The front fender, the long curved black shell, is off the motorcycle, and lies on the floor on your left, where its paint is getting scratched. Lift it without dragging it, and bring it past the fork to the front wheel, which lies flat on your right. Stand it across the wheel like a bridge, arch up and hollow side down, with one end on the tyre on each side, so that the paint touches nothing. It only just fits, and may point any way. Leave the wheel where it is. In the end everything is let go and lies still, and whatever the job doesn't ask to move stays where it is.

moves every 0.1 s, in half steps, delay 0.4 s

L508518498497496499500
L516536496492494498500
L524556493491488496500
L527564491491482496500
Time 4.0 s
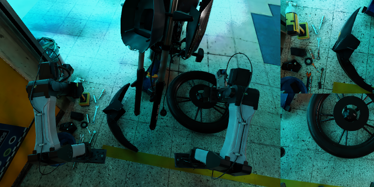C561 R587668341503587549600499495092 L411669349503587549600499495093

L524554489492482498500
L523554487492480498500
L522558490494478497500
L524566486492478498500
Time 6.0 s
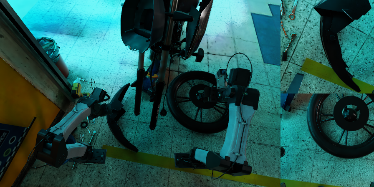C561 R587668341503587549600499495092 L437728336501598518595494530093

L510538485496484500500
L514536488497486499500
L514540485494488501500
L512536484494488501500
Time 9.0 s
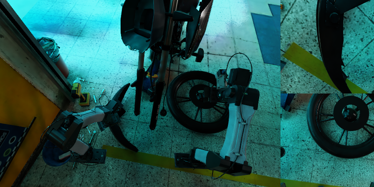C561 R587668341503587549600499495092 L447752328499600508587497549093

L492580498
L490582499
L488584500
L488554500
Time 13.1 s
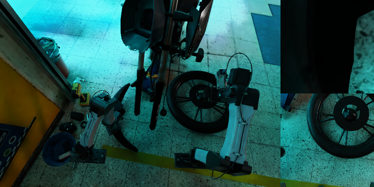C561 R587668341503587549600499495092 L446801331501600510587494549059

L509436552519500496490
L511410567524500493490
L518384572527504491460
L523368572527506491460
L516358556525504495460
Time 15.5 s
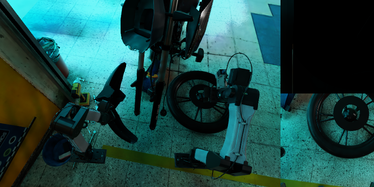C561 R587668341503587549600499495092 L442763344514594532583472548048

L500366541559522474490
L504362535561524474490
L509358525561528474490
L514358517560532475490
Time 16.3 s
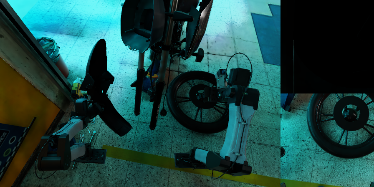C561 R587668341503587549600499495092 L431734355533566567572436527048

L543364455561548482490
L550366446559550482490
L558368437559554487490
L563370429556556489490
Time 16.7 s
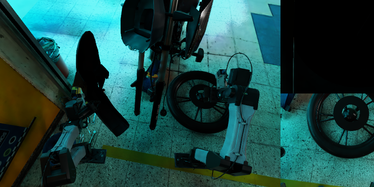C561 R587668341503587549600499495092 L430718354544545577565425506048

L572372424551558492490
L578378419545558495490
L585382419540558498490
L587380423537558500490
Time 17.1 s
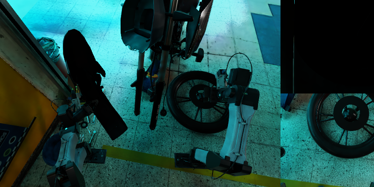C561 R587668341503587549600499495092 L432702349558521579558422478048

L593376429533556502490
L590366432535552501490
L588356436539546501490
L585354440538542499490
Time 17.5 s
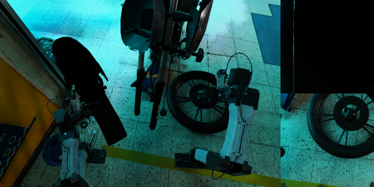C561 R587668341503587549600499495092 L442686340574502567548429449048

L584356445536540495490
L578358455535534494490
L574360469531528489490
L574362476532524487490
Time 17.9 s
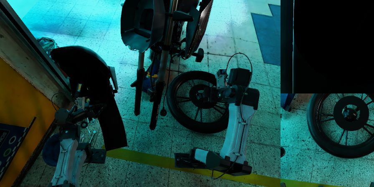C561 R587668341503587549600499495092 L457670331591494542529438427048

L576362480531522485490
L579360481531520482490
L580358482530520480490
L581358484530518480490
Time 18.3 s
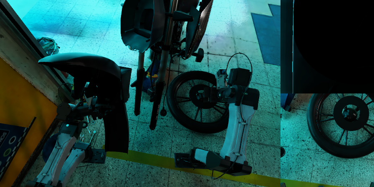C561 R587668341503587549600499495092 L472652322598488515507449414048

L581358484529518479490
L582362486528518480490
L573378491521516481490
L566390495518512483490
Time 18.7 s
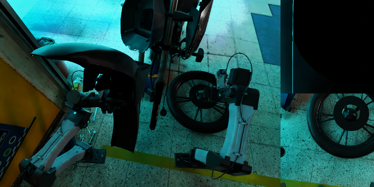C561 R587668341503587549600499495092 L488637320599485494488456411048

L553408495512508484490
L542418492510508485490
L519434489506502487490
L504444486505498488490
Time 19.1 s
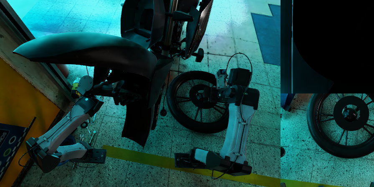C561 R587668341503587549600499495092 L503622319596481477472468409048

L493448483503496489490
L491448484505496488490
L491448484503496489490
L492450486503496489490
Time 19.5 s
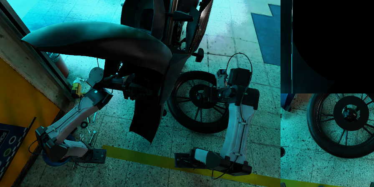C561 R587668341503587549600499495092 L511617320594480471466471410048

L490450487503496489490
L492450486502496487490
L492450486502496487490
R489494501506500506500 L492452486503496489490
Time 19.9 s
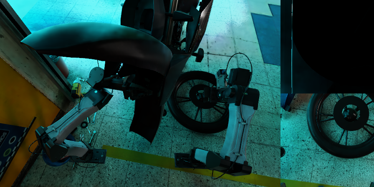C561 R587668341503587549600499495092 L512617320594480471466472410048

R480488502509500511500 L492452486503496489490
R463478503517498522500 L490452487503496489490
R447468505524498530500 L490452487500496488490
R434456501529496539500 L490452487500496488490
R427452500529494543500 L492452486501496490490
R419450500529492548500 L492452486501496490490
R418450498528492549500 L490452487501496490490
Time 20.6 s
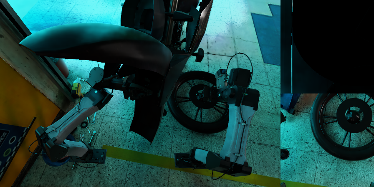C561 R585666342499585553600504495092 L511617320594480471466472410048

R419448495527490551500 L490452487502496487490
R421446494527490551500 L490452487502496487490
R423444491525488552500 L490452487500496488490
R426442487522486552500 L493454488500496491490
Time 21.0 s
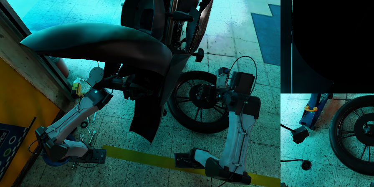C561 R576659344484573566598522499092 L512617320594480471466472410048

R430440487521486553500 L493454488500496491490
R432440486518484552500 L493454488500496491490
R436440481516484553500 L490452487500496488490
R440440479515482551500 L490452487500496488490
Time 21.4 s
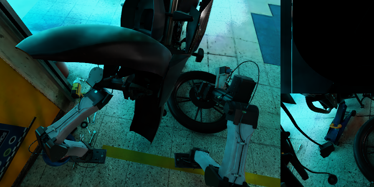C561 R566650345468555577590542508092 L511616320593480471466473410048

R445440476515480551500 L490452487501496490490
R447440475513480550500 L490454487501496490490
R450442473511478551500 L490452487500496488490
R455442473510478550500 L492452486501496490490
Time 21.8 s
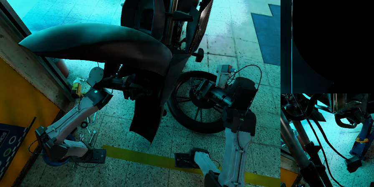C561 R558638345453532582578559522092 L511617320594480471466473410048

R463444471507476549500 L490454487501496490490
R465444471505476550500 L490452487500496488490
R470446471504474548500 L490452487500496488490
R474448471503474546500 L490452487500496488490
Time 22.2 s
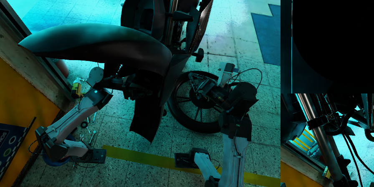C561 R551626343441506581560570539092 L511617320594480471466473410048

R480450470503474546500 L492454486501496490490
R482450469503472546500 L492454486501496490490
R487450466502472547500 L490452487501496490490
R492450466501472546500 L490452487500496488490
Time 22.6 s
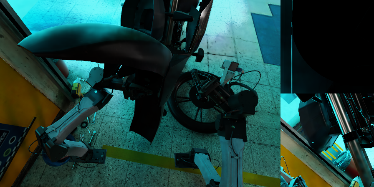C561 R546613339434480573539574555092 L511616320594480471466473410048

R500452463501472546460 L490452487500496488490
R503452461503472546460 L490454487501496490490
R506456453503472546467 L492454486501496490490
R509456447502470545484 L490454487500496488490
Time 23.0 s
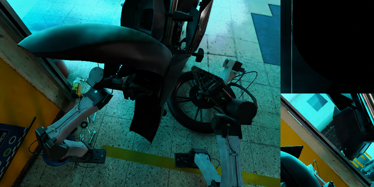C561 R543602332431458559515572568092 L511616320594480471466473410048

R511458438503470542493 L490454487501496490490
R509460431504468539500 L492454486501496490490
R508472449501474530500 L492454486501496490490
R509474442502474529500 L490454487501496490490
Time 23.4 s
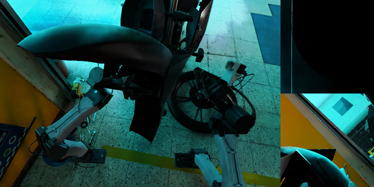C561 R542593323433439543490565576041 L511616320594480471466473410048

R506476430504470528500 L490452487500496488490
R504482442502474524500 L490452487500496488490
R506484437503472521500 L492454486501496490490
R505486428505468520500 L492454486501496490490
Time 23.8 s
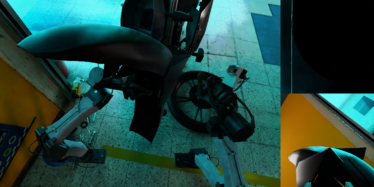C561 R543587312439427530468557576038 L511616320594480471466473410048

R505490440504474516500 L490454487501496490490
R506492437504470516500 L490454487500496488490
R504496431504464516500 L492454486501496490490
R493506439506458515500 L492454486500496491490
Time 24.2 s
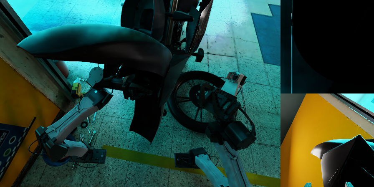C561 R542584301443420517451550571038 L511616320594480471466473410048

R484510452509460516500 L490454487501496490490
R470522492503474510500 L490452487500496488490
R458530524498488504500 L490452487500496488490
R458532535 L490452487500496488490
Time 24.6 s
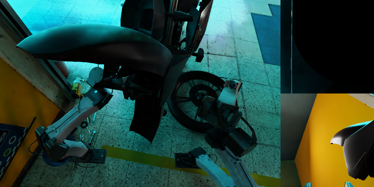C561 R542583288446416502434543561038 L511616320594480471466473410048

R466526526 L490452487500496488490
R481516515 L490452487500496488490
R489514509 L490454487500496488490
R489514509 L492454486500496491490
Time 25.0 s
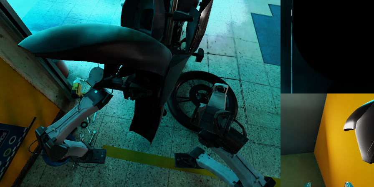C561 R537586285451413490422538550038 L511617320594480471466473410048

R487516510497502502500 L492454486500496491490
R487516510 L492454486500496491490
R489516509 L490452487500496488490
R489514509498504501500 L490452487500496488490
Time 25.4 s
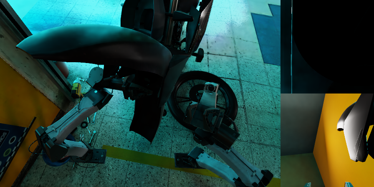C561 R533589287451413490422538550038 L511616320594480471466473410048

R491512508 L490452487500496488490
R494508506 L490452487500496488490
R498504504 L490452487500496488490
R499504503 L490452487500496488490
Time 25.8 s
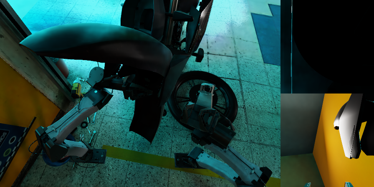C561 R532591288451413491422539550038 L512617320594480471466472410047

R499504503 L490454487500496488490
R499504503 L490454487500496488490
R499504503 L492454486500496491490
R499504503 L493456488500496491490
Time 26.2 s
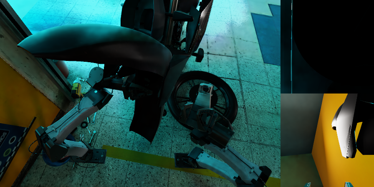C561 R531592288450414491423539550038 L511616320594480471466473410047

L491454489500496491490
L490452487500496488490
L490452487500496488490
L490452487500496488490
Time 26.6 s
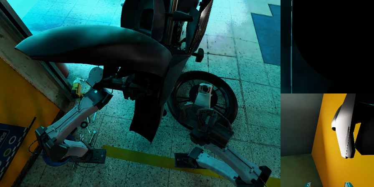C561 R531592289450414492423539550038 L511616320594480471466473410047

L492454486500496488490
L492454486499496489490
L490454487499496489490
L491454489499496489490
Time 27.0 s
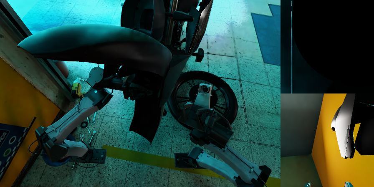C561 R531592289451413492423539550038 L511616320594480471466473410047

L491454489499496489490
L491454489499496489490
L491454489499496489490
L491454489499496489490
L491456489500496491490
L492466491501496493490
L493478492
L494488494
L494488494
L494488494
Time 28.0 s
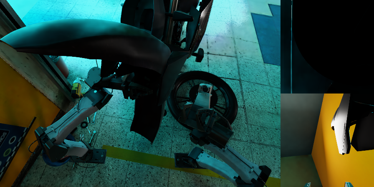C561 R531592289451413492423539551038 L511613319593478471466474410047

R485492506 L494488494
R472482511499502498500 L494488494
R454466517498506497500 L494488494
R452446513502508499500 L494488494
R460432507506510503500 L494490494
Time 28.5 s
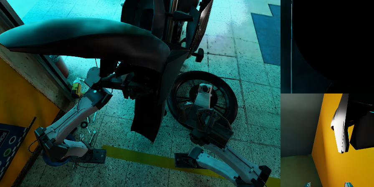C561 R530592289451413492423539550038 L511612319593477472466474409047

R463426503505512504500 L494492494
R469430499505510504500 L494492494
R481432495506510506500 L494494494
R492436493505508509500 L494494494
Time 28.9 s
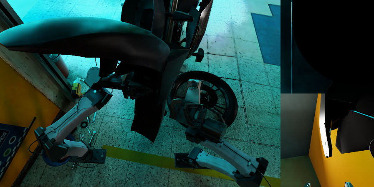C561 R521589292447415494424544549038 L511612319593477472467474409047

R491444496503506505500 L496498493
R493462499502506503500 L496498493
R498476501 L496500493
R501484502 L496500493
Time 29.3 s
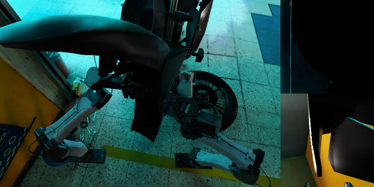C561 R513581293446416494426544551038 L511611319593476473467474409047

R501486502 L498502492
R501486502 L498502492
R502486503 L498502492
R504486502 L498502492
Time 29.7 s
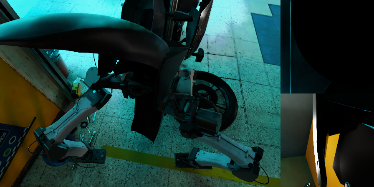C561 R512577292447415494426542553038 L511610319593476474468474409047

R501486502 L498502492
R501486502 L498502492
R501486502 L498500492
R502486503 L496500493
R504486502 L498500492
R504490502 L499502494
R502490503 L499502494
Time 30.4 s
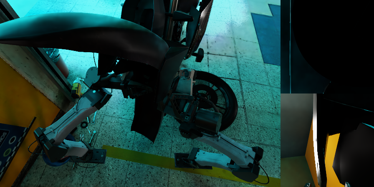C561 R512577292447415494426542553038 L511610319593476474468474409047

R504490502 L499502494
R504490502 L499502494
R504490502 L499502494
R504490502 L499502494
R503490501 L499502494
R503492501 L498504497
R501496502 L499504498
L500504500
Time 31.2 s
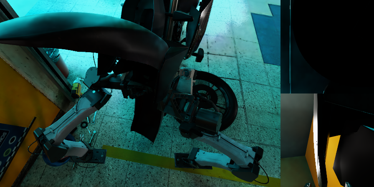C561 R512576292447415494426542553038 L511610319593476474468474409047

L500504500
hold
L500504500
R497490499499498498500 L500504500
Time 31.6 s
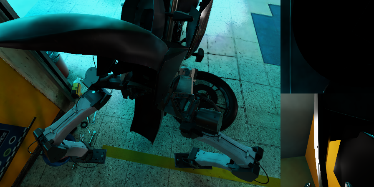C561 R512575292448415495426542553038 L511610318593476473467474409047

R495482496 L500504500
R495486496 L501504502
R498494497 L502504503
L503504505
L503504505
L503504505
L503504505
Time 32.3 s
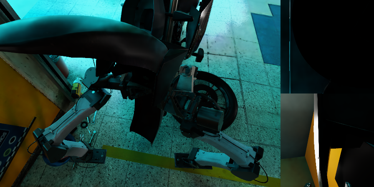C561 R511573292447415495426543553038 L510610318593476472466475409047

L503504505
L503504505
R499500498500498500463 L503504505
R499500498500498500463 L503504505
R499500498500498500488 L503504505
L504504502
L504504502
L504504502
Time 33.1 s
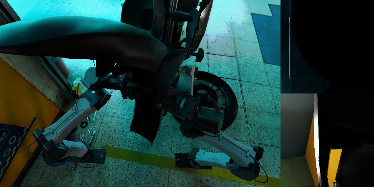C561 R511573293447415495427543553009 L510610318593476472467475409047

L504504502
L504504502
L504504502
L504504502
L504504502
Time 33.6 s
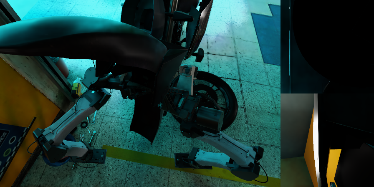C561 R511573293447415495427543553005 L510610318593476473467475409047

L504504502
L504504502
L504504502
R499500498499498498514 L504504502
R499500498499498498514 L504504502
R500500500499500498511 L504504502
R498504504502506499500 L503504505
R499504505503508498500 L501504506
R499504505503510498500 L501504506
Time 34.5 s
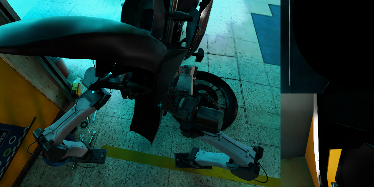C561 R511573292447415495426543551013 L510610318593476472466475409047

R495498503503510498500 L501504506
R490490499503510498500 L501504506
R493490499504512500500 L502504508
R496496505504514500500 L502504508
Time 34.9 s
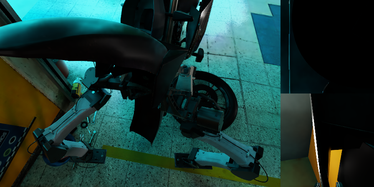C561 R511573292447415494424544548019 L510610317593476472466476409047

R498502508504516500500 L502504508
R498502508506516499500 L502504508
R498502508506516499500 L502504508
R498502508506516499500 L501504506
